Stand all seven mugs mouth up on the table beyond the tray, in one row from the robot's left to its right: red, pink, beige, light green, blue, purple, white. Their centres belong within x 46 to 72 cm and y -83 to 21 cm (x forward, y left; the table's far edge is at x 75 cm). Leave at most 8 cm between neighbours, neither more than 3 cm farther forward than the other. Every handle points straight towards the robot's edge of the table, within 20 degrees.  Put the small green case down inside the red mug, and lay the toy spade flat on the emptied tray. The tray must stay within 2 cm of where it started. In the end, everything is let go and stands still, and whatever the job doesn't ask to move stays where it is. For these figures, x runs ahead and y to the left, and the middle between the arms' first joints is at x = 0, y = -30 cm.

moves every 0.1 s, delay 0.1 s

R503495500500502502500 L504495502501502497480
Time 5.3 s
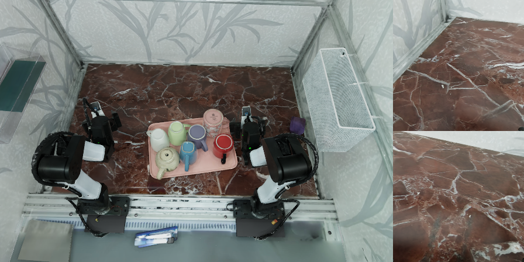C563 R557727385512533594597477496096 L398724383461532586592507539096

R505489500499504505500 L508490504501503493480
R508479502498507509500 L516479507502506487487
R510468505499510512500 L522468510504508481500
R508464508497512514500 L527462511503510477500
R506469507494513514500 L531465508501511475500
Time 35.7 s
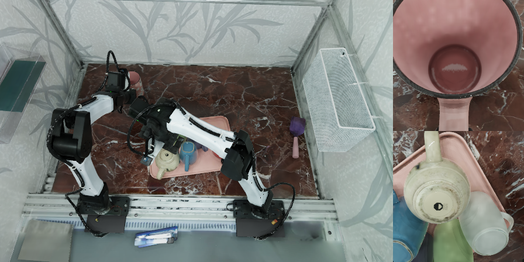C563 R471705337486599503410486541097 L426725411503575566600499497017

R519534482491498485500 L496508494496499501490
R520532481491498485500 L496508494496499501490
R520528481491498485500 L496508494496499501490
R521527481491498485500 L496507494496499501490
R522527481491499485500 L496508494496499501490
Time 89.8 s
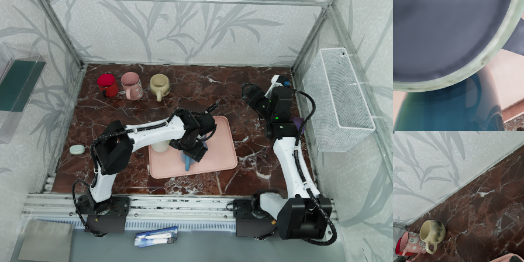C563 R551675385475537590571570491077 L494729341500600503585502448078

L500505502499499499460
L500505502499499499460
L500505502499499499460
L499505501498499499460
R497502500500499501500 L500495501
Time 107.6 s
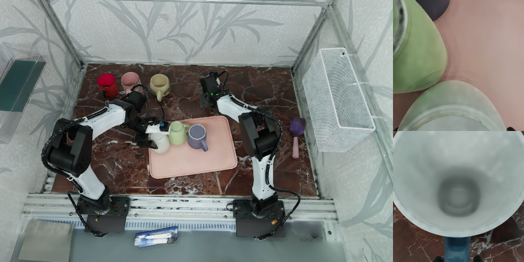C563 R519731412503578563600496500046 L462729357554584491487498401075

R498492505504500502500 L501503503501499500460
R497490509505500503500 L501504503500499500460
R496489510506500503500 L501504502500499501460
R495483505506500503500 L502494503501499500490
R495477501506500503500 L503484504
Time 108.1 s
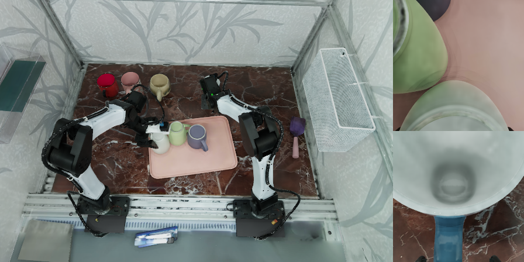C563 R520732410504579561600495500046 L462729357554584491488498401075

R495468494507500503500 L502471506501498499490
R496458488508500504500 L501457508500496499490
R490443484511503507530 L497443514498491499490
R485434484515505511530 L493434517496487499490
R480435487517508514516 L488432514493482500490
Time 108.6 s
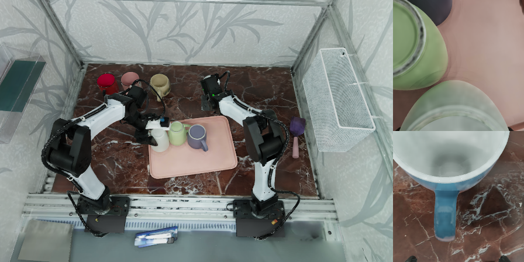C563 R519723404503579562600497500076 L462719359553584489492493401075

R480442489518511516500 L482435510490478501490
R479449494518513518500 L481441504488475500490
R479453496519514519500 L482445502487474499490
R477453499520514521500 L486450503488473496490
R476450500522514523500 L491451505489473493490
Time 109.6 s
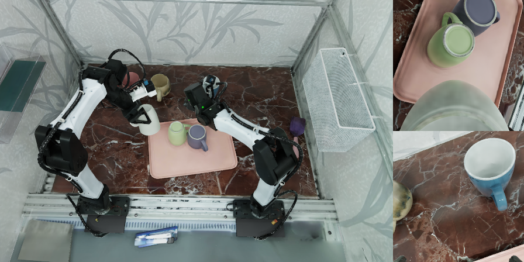C563 R503701394497559581593531481076 L454694365559580497547462420075

R478450489524513527500 L516459523499477477490
R480450484524513527500 L518462524499479475490
R482449481524512528500 L519466523498480474490
R485449476524512529500 L519470522495482473490
R488449473523511530500 L520471522495484473490
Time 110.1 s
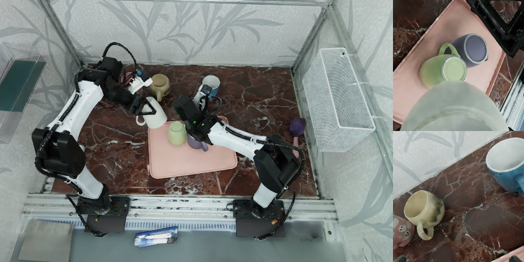C563 R495694385495543590583551480076 L459690370573568506557444441075

R492452469522510531500 L520471521494486473490
R494454466521509532500 L519472520493487473490
R498458464519508533500 L518473518490489474490
R499460463518507535500 L517475517489491476490
R501465464516506536500 L516476516487492478490
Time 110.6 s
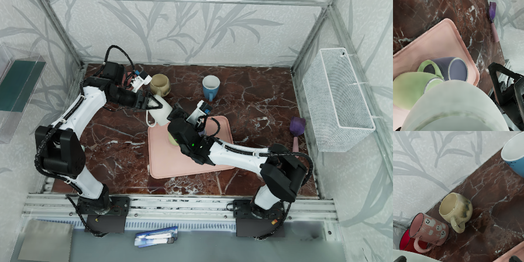C563 R490688369492525596568572487076 L465691373584553509553422466075

R501469464514504536500 L515482515484493479490
R500473466511503536500 L513487514482494481490
R499475467509501537500 L511488513481495482490
R496479470507499537500 L510485513481496483490
R494483471506498537500 L508483512480496484490
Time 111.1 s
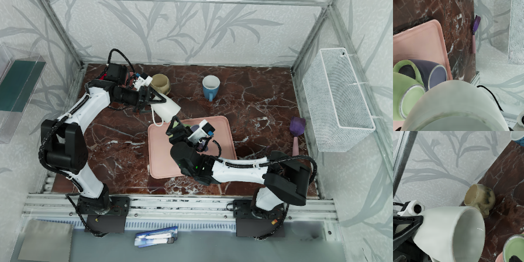C563 R488688355484514598547588495076 L469693377590543505543410498075

R488487475504496537500 L507481511480496484490
R484491478502495535500 L506477512481497485490
R488493485501497528500 L505473512489498486490
R488492492501497524500 L503471512492499487490
R488491496501497522500 L501470511494499487490
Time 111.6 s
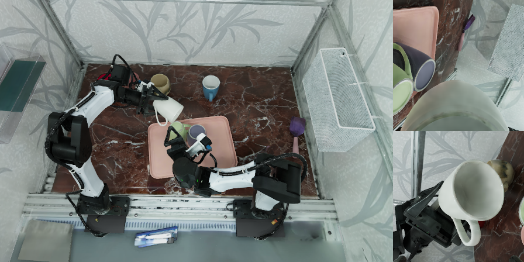C563 R482691348476507597523597498076 L470696378593537500536411528075

R486494498501497520500 L501470511495500488490
R485493498500496518500 L500472511496500488490
R488488497501496517500 L500473510499500489490
R490482500501496516500 L499474508500500490490
R490480502502497515500 L499474509501500490490
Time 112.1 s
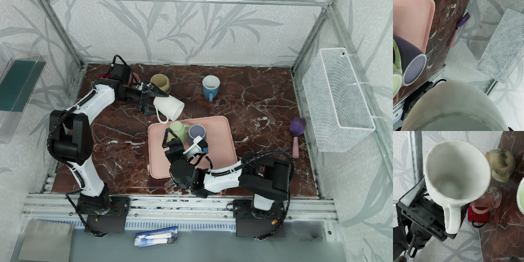C563 R479695348474507596515599497076 L471694379594533498531414539075

R490481505502498513500 L498475509501501490490
R490483506502498512500 L498475509501501490490
R492484508502498511500 L498475509501501490490
R494483505502498511500 L499475508502501490490
R495482502502498511500 L499475507504501491490
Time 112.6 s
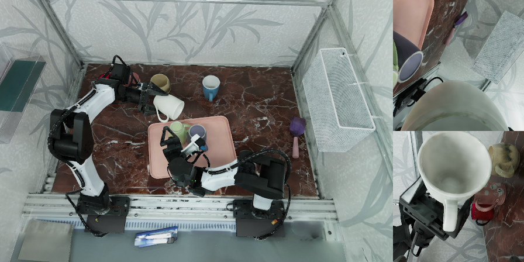C563 R477695351473506596513599497076 L471694379595531497529416546075

R495482500502498511500 L499475508506501491490
R496482500502499511500 L498476508507502492490
R496482499502499511500 L498476507507502492490
R497482499502499511500 L498477506507502492490
R497482499502499511500 L498476506507502492490
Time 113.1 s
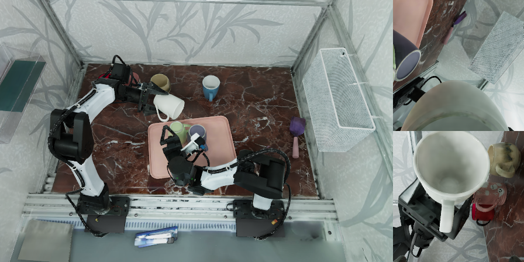C563 R477695351473506596512599497076 L471694380595531497528416547075

R497482500502499510500 L498477506507502492490
R497483500502499510500 L498477507507502492490
R497482500502499510500 L498477506507502492490
R497482499502499510500 L498476506507502492490
R497482499502499510500 L498477506507502492490
R497483499502499510500 L498477506507502492490
R497483499502499510500 L498477506507502492490
R497483500502499510500 L498477506507502492490
R497483500502499510500 L498477507507502492490
R497483499502499510500 L499479506507502493490
R497483499502499510500 L500484504506502494490
R497483500502499510500 L501489502504502496490
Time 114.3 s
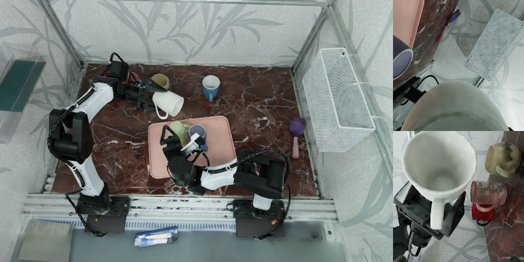C563 R477695351473506596512599497076 L470690381596527498525414545075

R497483500502499510500 L501490502504501496490
R497483499502499510500 L501491502504501496490
R497483499502499510500 L501491502504501497490
R497483499502499510500 L501492500503501497490
R497483500502499510500 L500492500502501497490
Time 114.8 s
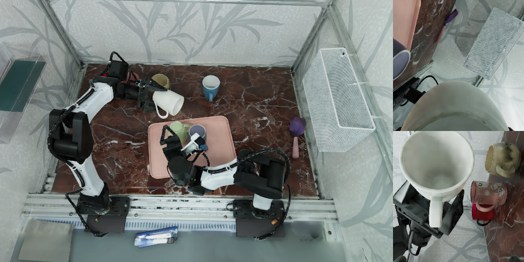C563 R477695351473506596512599497076 L471690381596527498525413543075

R497483500502499510500 L500492500502501497490
R498484500502499509500 L500492500502501497490
R498485499502499509500 L500492500502501497490
R498486499502499508500 L500492500502501497490
R498486499501499508500 L500493500502501497490
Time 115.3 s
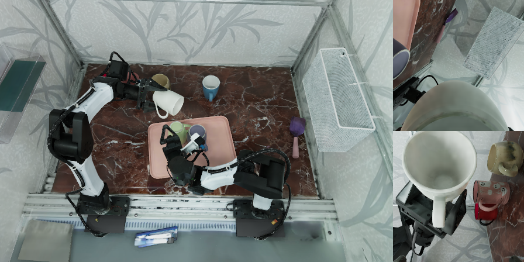C563 R477694351472505596510599497076 L471689381597526498524413543075

R498487499501499507500 L500494500502501498490
R498488499501499507500 L500495501
R498487499502499507500 L500496500
R498488499502499507500 L500496501
R498487499502499507500 L500497501
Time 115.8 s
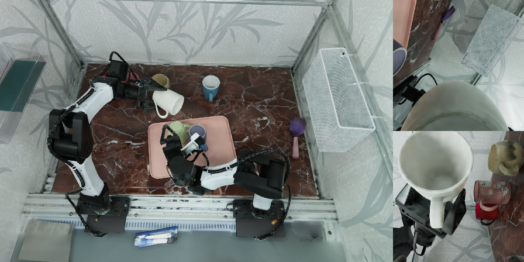C563 R477694351472505596509600497076 L471689381597524497523413543075

R498488499502499506500 L500497501
R498488499501499506500 L500497501
R498488499501499506500 L500497501
R498481504504500508500 L500497501
R498474509507500511500 L500498500
R494472521507500511500
R490474532507500509500
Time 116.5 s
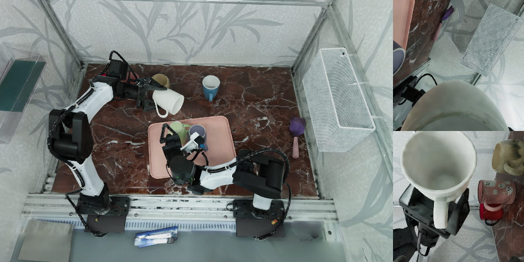C563 R476692354473502596505600500076 L471688381597524497523412542075

R487476534506499508500
R485481530505497506500
R486485522504496505500
R487486517503496504500
R490488509503496503460
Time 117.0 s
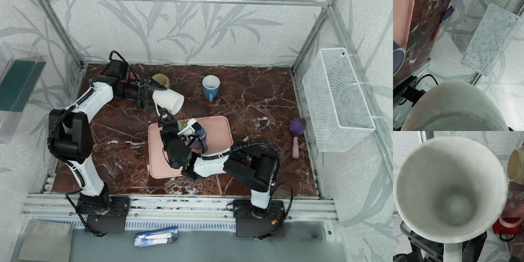C563 R473688367475498597501600502076 L471688381597524497523412541075

R493490503502497503460
R496492500502497502460
R497492499502498503464
R497491499502498503473
R498491499502499505488
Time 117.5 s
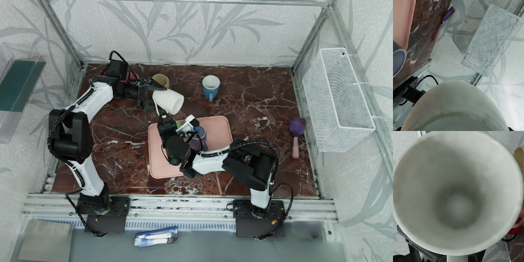C563 R472688368473498596503600503013 L471688382597524497523412541075

R498490499502499505488
R498490499502499505488
R498484499503498508490 L501500499
R498477499504498510490
R499471498505498512490 L500502499498500500521
R499465498506498514490 L500504499498500501521
R499465498506498514490 L495504499498500502519
R499464498507498515490 L489509502498498505500
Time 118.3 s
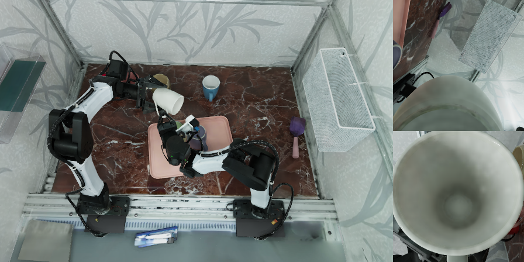C563 R472689368473499596504600502013 L471686381598521495521411541093

R502461507507500511490 L480510503497497506500
R506461517507501506490 L474511503497498506500
R512460528506503500490 L472512503496498507500
R517457536507504495490 L474517499494500507500
R515454531507503496490 L480521494492501507500
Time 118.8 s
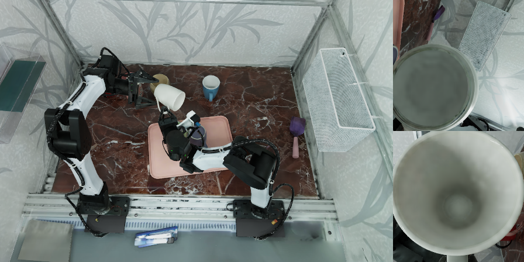C563 R475689376477503597512599500013 L462681384598520499519409536094

R516449528508502495490 L485522490494503509500
R519445527509502495490 L488521488498504512500
R519442526509502495490 L489519488500505513500
R523439528510503495490 L491521488503506516500
R527439529510503494490 L492524488504506518500
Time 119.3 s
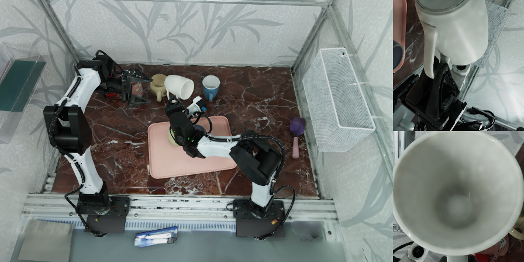C563 R482690390483512598533594494013 L458679383597522498522407529094

R529440528510503494490 L493527488505507519500
R531440527510502494490 L494526489506507520500
R532440526511502494490 L494522489507508520500
R532439525511501493490 L494521488508508520500
R521438517513500498490 L494520489504506517500
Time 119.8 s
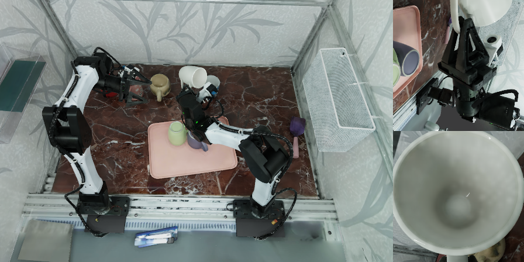C563 R496690402492522597553584486013 L456680382594533497533406512094

R522437516513499498490 L495520488504506517500
R525436516513499497490 L496516487506507518500
R531434520513499495490 L496513486508508519500
R524431516515500500490 L497511486506507517500
R514431511517500503490 L496512487503506515500
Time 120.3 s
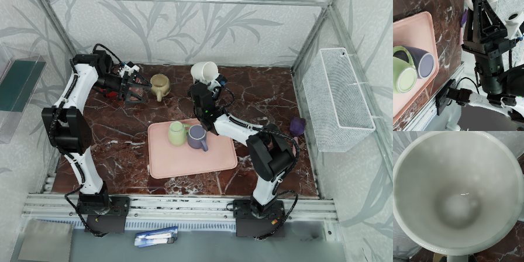C563 R509691409497529596566573480013 L456681381591541497541409500094

R515433510516499501490 L496513487504506515500
R521434513515497498490 L496513488506507517500
R520432512516498500490 L496513488504507516500
R516429510518500504490 L496512489502505514500
R502428505520499507490 L496513489499503512500
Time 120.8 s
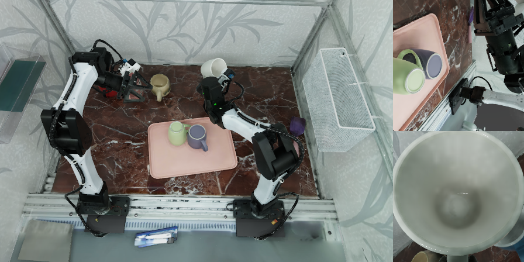C563 R518693412500535594573564476013 L456680380588547497546412489094

R492428502520497508490 L496515489497502512500
R492427503521498509490 L496515489496502511500
R493427503521499510490 L496515490496502511500
R494426503522499510490 L496515490496502511500
R494426503522499510490 L496515490496502511500
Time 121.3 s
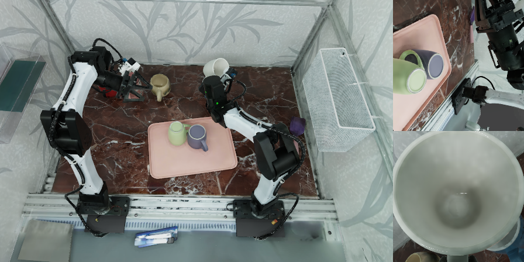C563 R517693412499536593574563476013 L455680380588548498547413488094

R493426503522499510490 L496515490496502511500
R494426503522499510490 L497515490496502510500
R494426503522499511490 L497515490496502510500
R494426503522499511490 L497514491497502510500
R494426503522499511490 L496513492497502509500
R500500500500500500490 L500500500500500500500
hold
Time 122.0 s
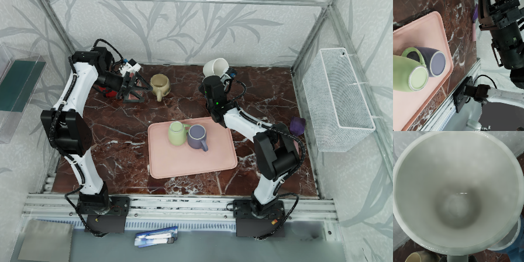C563 R517693412499536593575562476013 L456680379587549496548413489094

R500498501
R498488504505500503490 L499504499
R497482507508500504490 L498505499499500504500
R496479508509501505490 L497506499499500504500
R496478509510501505490 L497506499499500504500
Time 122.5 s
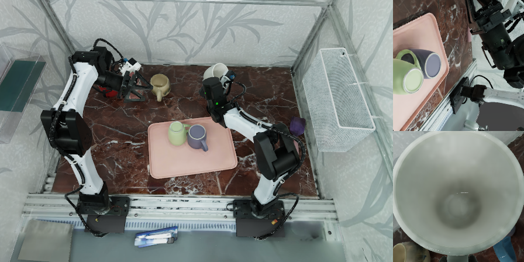C563 R518699410500544590577557472013 L456679380589546497545412488094

R496477509510501505490 L497506499499500504500
R496477510511501506490 L497506498499500504500
R496477510511501506490 L497506499499500504500
R504465512512501503490 L497506499499500504500
R512454515513502501490 L497506499499500504500
R528441518512501495490 L498506498499500504500
R542427521512500491490 L498506498499500504500
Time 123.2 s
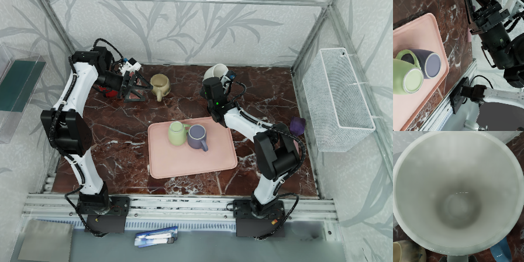C563 R520699411501547588580553471013 L456679380589546497546412488094

R533428518513500494490 L497505499499500504500
R532434514512497493490 L497505499499500504500
R530446512510493491490 L498505499499500504500
R532457512507491489490 L498506498498500503500
R537467513505491489490 L498506498498500503500
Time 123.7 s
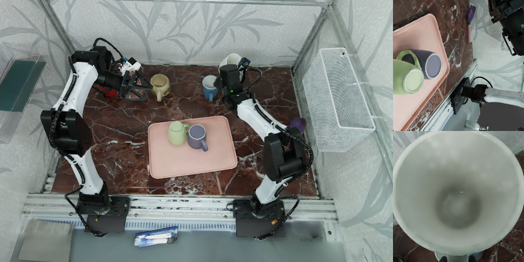C563 R536691415506550586587540471013 L456679380588546497546412487094

R537471513505491490490 L498506498498500503500
R533475514506489491490 L498506498498500503500
R520471513509490494490 L498506498498500503500
R518476514509490495490 L498506498498500503500
R517482515508490495490 L498506498498500503500
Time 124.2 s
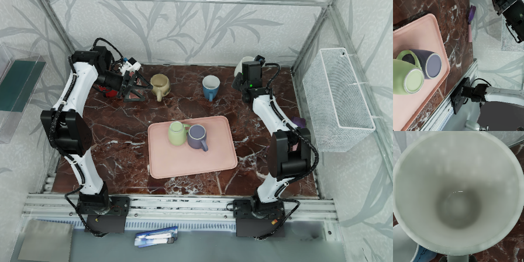C563 R552696415506559581593526474013 L456679380588547497546412487094

R524489516507489494490 L498505498499500503500
R520488516508492495490 L499504499
R522496516506492495490 L499503499
R522503515505491494490 L500503499
R524508515504489493490 L500502499
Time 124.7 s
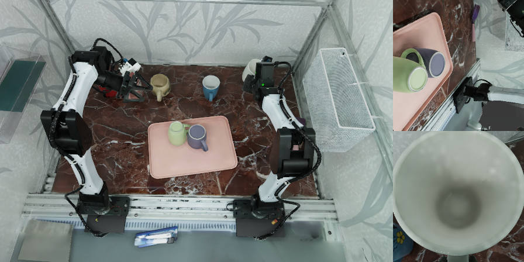C563 R562701415503564577596519480013 L456680379587549497548413488094

R518503514505491495490 L500502499
R521506514505491494490 L500502499
R521508514505490493490 L500502499
R524513515504488492490 L500502499
R517508515505489494490 L500502499
